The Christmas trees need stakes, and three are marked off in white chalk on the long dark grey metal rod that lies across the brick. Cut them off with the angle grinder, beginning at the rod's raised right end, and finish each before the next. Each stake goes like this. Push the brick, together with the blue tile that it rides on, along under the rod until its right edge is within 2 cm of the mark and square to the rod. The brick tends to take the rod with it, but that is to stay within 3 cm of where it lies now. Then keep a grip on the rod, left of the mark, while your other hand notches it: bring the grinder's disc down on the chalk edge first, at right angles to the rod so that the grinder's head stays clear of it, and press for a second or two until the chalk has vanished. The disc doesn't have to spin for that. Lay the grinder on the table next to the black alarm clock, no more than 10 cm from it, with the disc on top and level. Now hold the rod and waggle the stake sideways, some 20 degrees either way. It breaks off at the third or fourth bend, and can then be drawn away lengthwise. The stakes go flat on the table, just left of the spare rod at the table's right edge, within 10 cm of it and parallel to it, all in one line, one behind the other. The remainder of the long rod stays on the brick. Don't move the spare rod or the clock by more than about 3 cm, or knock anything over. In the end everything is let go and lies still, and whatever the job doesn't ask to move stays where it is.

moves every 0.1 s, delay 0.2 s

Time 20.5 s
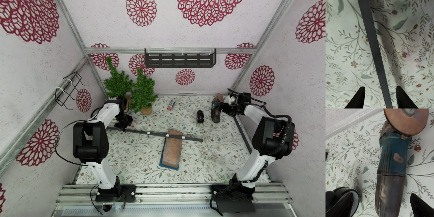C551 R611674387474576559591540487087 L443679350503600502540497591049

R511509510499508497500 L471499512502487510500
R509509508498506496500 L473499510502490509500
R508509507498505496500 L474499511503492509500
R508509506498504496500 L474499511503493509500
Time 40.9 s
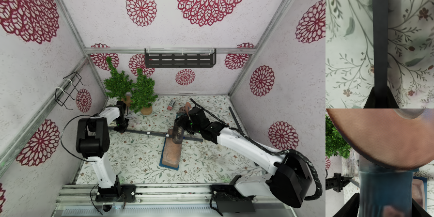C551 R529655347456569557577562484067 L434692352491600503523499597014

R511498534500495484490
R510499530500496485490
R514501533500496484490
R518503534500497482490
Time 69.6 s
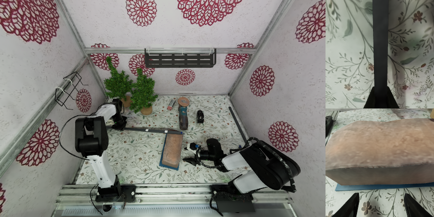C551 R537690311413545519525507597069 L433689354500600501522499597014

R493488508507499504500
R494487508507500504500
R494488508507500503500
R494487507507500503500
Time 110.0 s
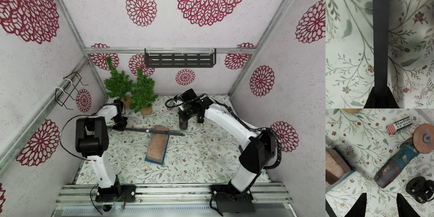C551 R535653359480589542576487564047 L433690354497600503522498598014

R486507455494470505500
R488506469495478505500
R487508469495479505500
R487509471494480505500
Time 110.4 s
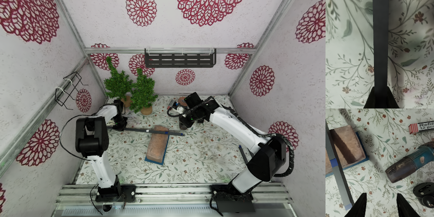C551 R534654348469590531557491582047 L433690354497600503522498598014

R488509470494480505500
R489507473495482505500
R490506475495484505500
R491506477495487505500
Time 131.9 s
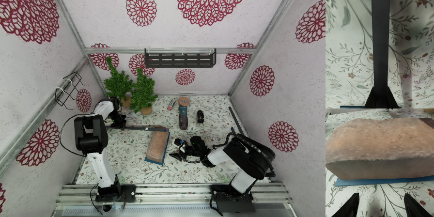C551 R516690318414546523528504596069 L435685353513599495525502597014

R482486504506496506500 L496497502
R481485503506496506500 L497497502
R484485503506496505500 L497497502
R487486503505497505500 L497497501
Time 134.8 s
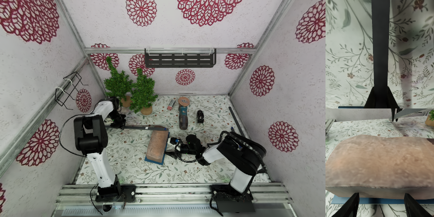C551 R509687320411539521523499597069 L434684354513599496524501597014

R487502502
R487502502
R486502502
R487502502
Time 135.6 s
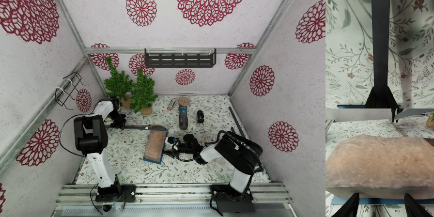C551 R505687322411539521523499597069 L434684354513599496524501597014

R487502501
R486502501
R486502501
R486502501
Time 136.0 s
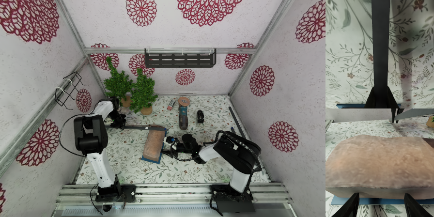C551 R503687322411539522523499597069 L434684354513599496524501597014

R486502501
R486502501
R486502501
R486502501
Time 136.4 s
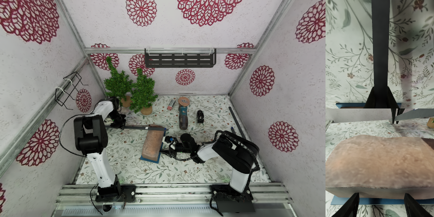C551 R501687323411540522523499597069 L434684354513599496524501597014

R486502500
R486502500
R485502500
R485502500
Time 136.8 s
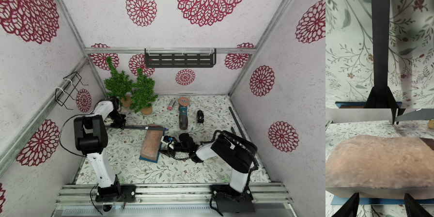C551 R499687323411540522523499597069 L434684354513599496524501597014

R485502500
R486502500
R486502500
R485502500
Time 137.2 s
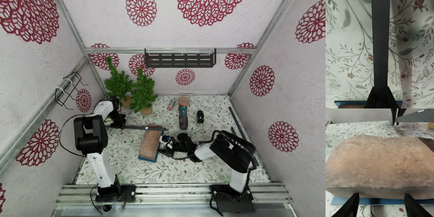C551 R498687324411540522523499597069 L434684354513599496524501597014

R485502500
R485502500
R486502500
R486502500
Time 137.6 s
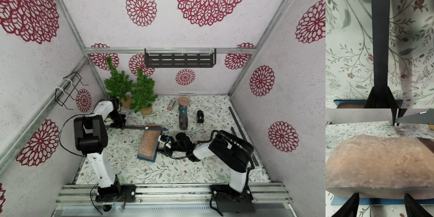C551 R495687324411540522523499597069 L434684354513599496524501597014

R485502500
R485502500
R485502500
R486503499
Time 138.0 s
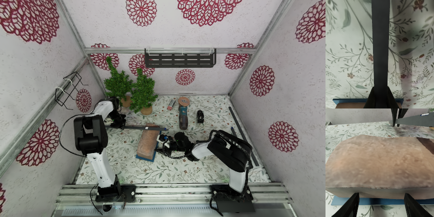C551 R493687325411540522523499597069 L434684354513599496524501597014

R485502499
R485503499
R485503499
R485502499
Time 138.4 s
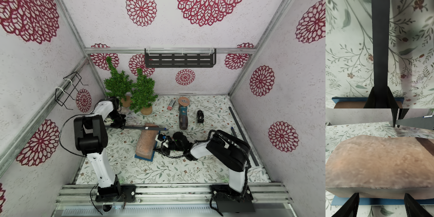C551 R491687325411540522523499597069 L434684354513599496524501597014

R485502499
R485502499
R485502499
R485503499
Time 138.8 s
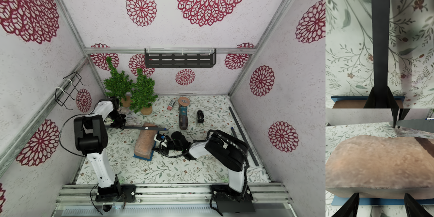C551 R489687326411540522524499597069 L434684354513599496524501597014

R485502499
R485502499
R485502499
R485502499
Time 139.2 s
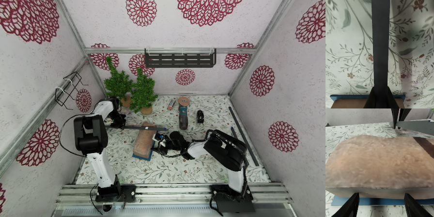C551 R488687327411540522524499597069 L434684354513599496524501597014

R485502498
R485502498
R485502498
R484502499
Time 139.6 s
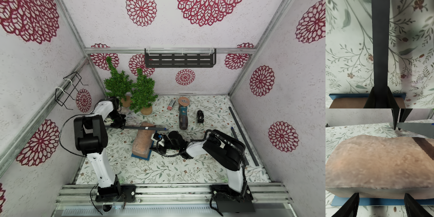C551 R486687327411540522524499597069 L434684354513599496524501597014

R484503499
R484503498
R485503498
R488503497
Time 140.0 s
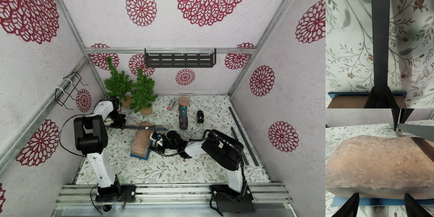C551 R483686328411540522524499597069 L434684354513599496524501597014

R489503497
R491503497
R491503497
R491503497
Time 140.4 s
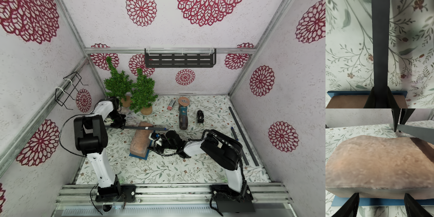C551 R482686328411540522524499597069 L434684354513599496524501597014

R491503497
R491503497
R491503496
R491503496
R491503496
R491503497
R491503497
R491503497
R489503497
R488503497
R487503497
R487503497
R487503497
R487503497
R487503498
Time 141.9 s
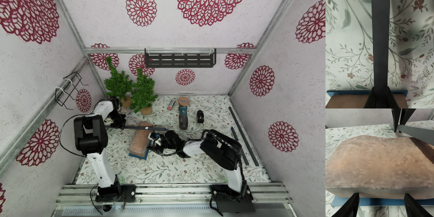C551 R481686328411540522524499597069 L434684354513599496524501597014

R486503497
R486503497
R486503497
R486503497
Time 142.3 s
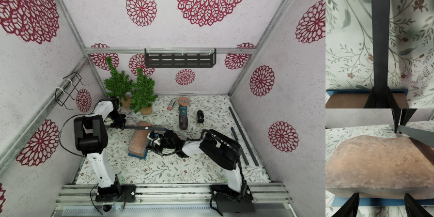C551 R480686329411540522524499597069 L434684354513599496524501597014

R485503497
R490503496
R495503495
R496504495
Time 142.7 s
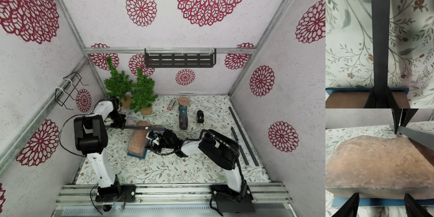C551 R478686329411540522524499597069 L434684354513599496524501597014

R496504495
R496504495
R496503495
R496504495
R496504495
R496504495
R496504495
R496504495
R496504495
R496504495
R496504495
R496503495
R506495489 L500500499
R517486482
R518485482
R515468485499504500519 L500501499
R510458489498510499519 L500501498
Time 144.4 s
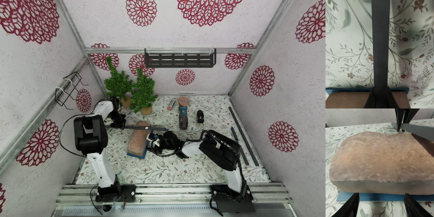C551 R480687326411542521523500597069 L434684354513599496524501597014

R511462488496512497510 L500501498
R513465488495515494500 L499501498500499500490
R517473492493518491500 L499502498
R519481495492518490500 L499502498
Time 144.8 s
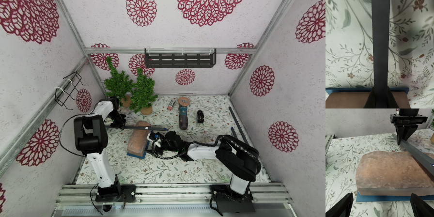C551 R481671320411538524526499597087 L434684354513599496524501597014

R518475496493519491500 L500502498
R518468497493520491500
R517469497494519492500
R521467499494521492500
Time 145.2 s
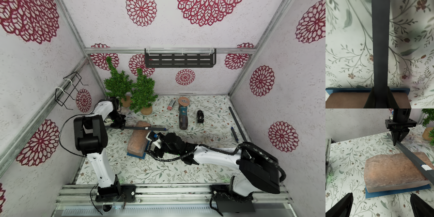C551 R483662316417546532537502593087 L434685354513599496523501597014

R527470502494523490500
R535474509493525488500
R540476515493526489500
R547484524493526488500
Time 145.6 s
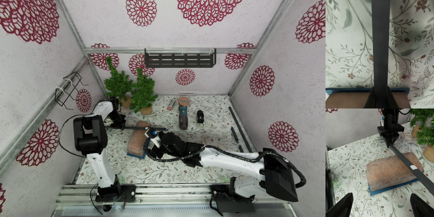C551 R485649313425551542551504586087 L434685354513599496523500597014

R551492529493526488500
R542499523495520490500
R544501528496519491500
R544500529497518492500
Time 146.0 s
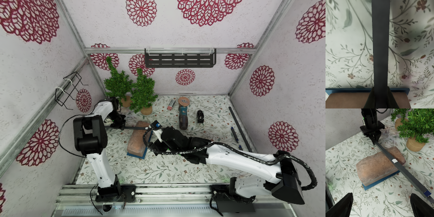C551 R494643318439560552567504574087 L434685354513599497523500597014

R541495531498517494500
R542492533498518495500
R542493533498517495500
R540494530498516495500
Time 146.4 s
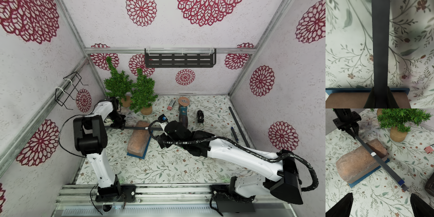C551 R504645326452567557577501564087 L434685354513599497523500597014

R541497531498517493500
R541499531497517493500
R537501529497516493500
R538509531496517491500
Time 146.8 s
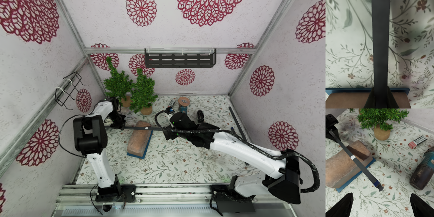C551 R513642335462569561585500553087 L434685354513599497523500597014

R538515532495518490500
R533514527496516491500
R533517529496517491500
R532519530496518491500
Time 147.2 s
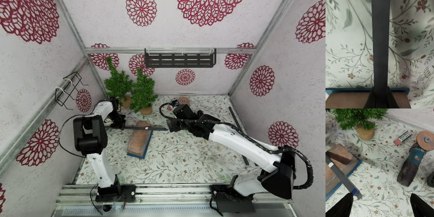C551 R522643345474573563591498541087 L434685354513599497523500597014

R528517527497516492500
R527522528497517492500
R526526528497518492500
R522523527498517492500
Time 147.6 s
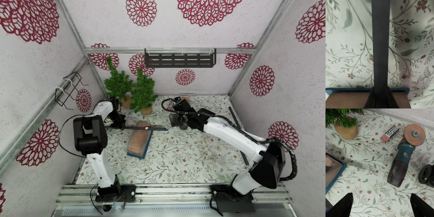C551 R528649353486577562596494529087 L434685354513599496523500597014

R523527528498517492500
R522529528498516492500
R522531530498517492500
R520524523499514493500
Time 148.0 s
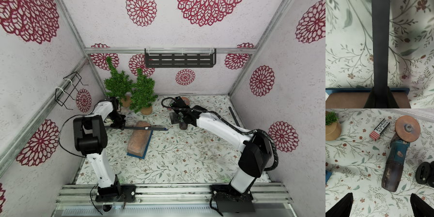C551 R530657361498580560598490517087 L434685354513599496523500597014

R521524522499514493500
R520521521499514493500
R519521523499514493500
R521522520498513493500
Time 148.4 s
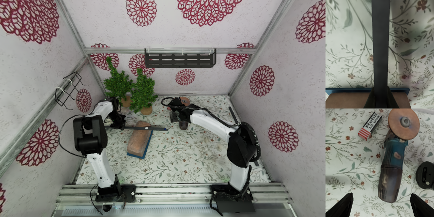C551 R532666368507581558599486508087 L434685354513599496523500597014

R521518513498511493500
R521514510499510493500
R519511508499509493500
R519511507499508493500
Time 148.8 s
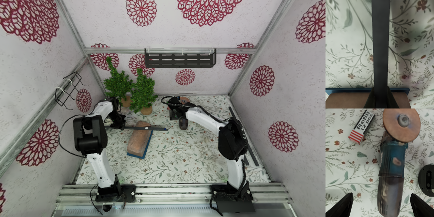C551 R534672374513582556599484500087 L434685354513599496523500597014

R519512507499508493500
R520512506499507493500
R519512506499507494500
R519511506499507494500
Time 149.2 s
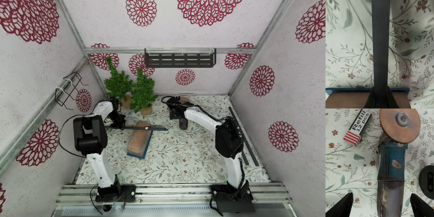C551 R534674376516582555599483497087 L434685353513599496523500597014

R517508506500507494500
R517506504500506494500
R516505502500505494500
R516504501499505494500
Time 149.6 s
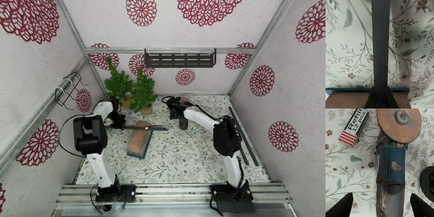C551 R535676378518582554598483495087 L434685353513599496523500597014

R516504501499505494500
R516504501499505494500
R515504500499504495500
R511503499499503496500
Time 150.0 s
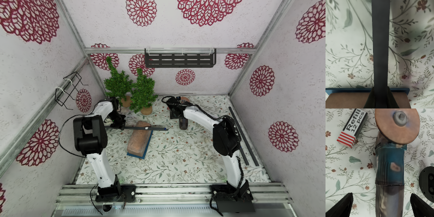C551 R536676378519582554598481493087 L434685353513599496523500597014

R505501499
hold
hold
R498500500
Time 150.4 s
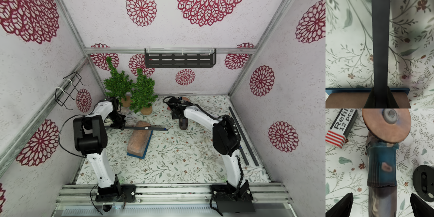C551 R540677378525581552597477490087 L434685353513599496523500597014

R498499500
R498499500
R498499501
hold
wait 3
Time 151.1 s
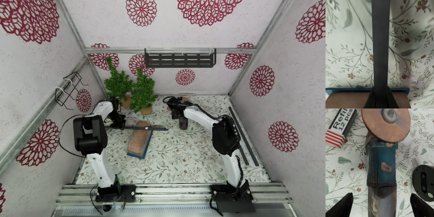C551 R540677378525581552597477490087 L434685353513599496523500597014

hold
R503513508500499502500
R507525516500498503500
R506525515500498503500
R510534517499498503500
R508536519499497503500
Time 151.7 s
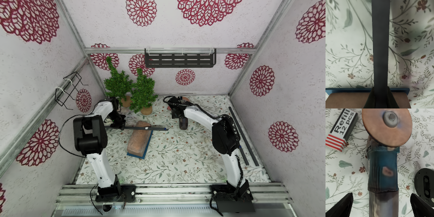C551 R540679381524581554597479489087 L434685353513599496523500597014

R504529515499496503500
R503524512499497503500
R502519508499497502500
R499514506500497502500
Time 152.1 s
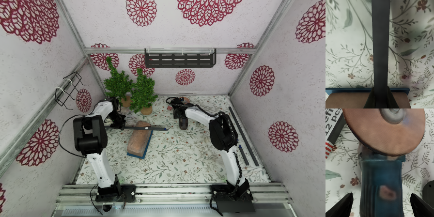C551 R544687386522582553597480489087 L434685353513599496523500597014

R500513503
R501510501
R501509499
R501509498
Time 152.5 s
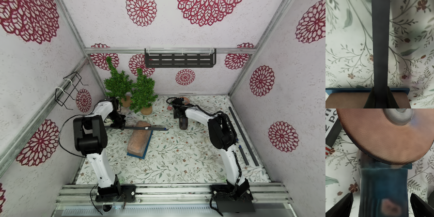C551 R544690389521581554598482491087 L434685353513599496523500597014

R502509497
R502510497
R502508497
R501505499498500500460
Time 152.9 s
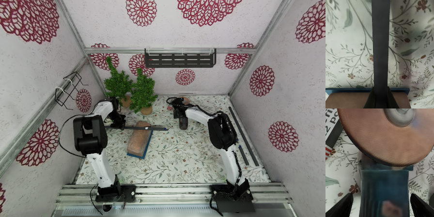C551 R544691389520581555598482491087 L434685353513599496523500597014

R499502500499500500460
R499500500500500500460
R500500500500500499460
R500500500500500499460
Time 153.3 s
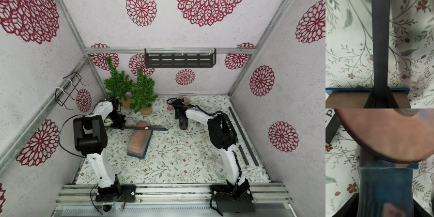C551 R544693389519582553598482492068 L434685353513599496523500597014

R500500500500500500460
R500494501
R500487502501501500490
R500483502
R500478502
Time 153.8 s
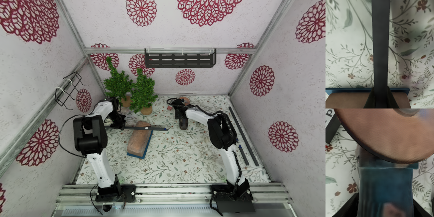C551 R544693389519582553598482492068 L434685353513599496523500597014

R500471502
R500464502
R500455501
R501445501504501500490
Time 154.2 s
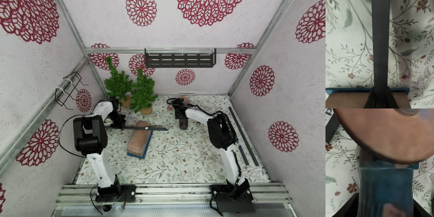C551 R544693389519583552598482493068 L434685353513599496523500597014

R501446503506501500490
R500447507508501500490
R499447511511501501490
R499447512512502501490
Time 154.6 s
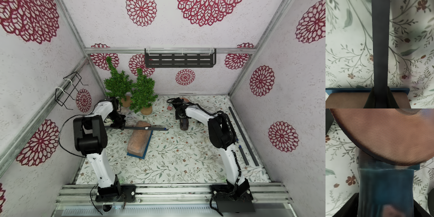C551 R544692386519587546598481495067 L434685353513599496523500597014

R499448513512502501490
R499447513512502501490
R499448515513502502490
R498450518514502503490
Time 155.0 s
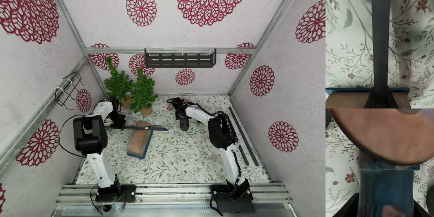C551 R545692385520588544598480496067 L434685353513599496523500597014

R496452520515502503490
R495452520516502504490
R495454520516502504490
R496459519515502504490
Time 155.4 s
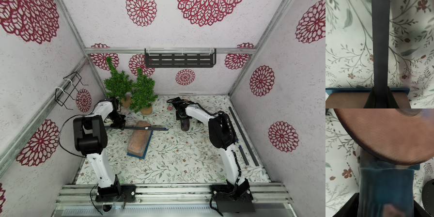C551 R546691384522588542597478496067 L434685353513599496523500597014

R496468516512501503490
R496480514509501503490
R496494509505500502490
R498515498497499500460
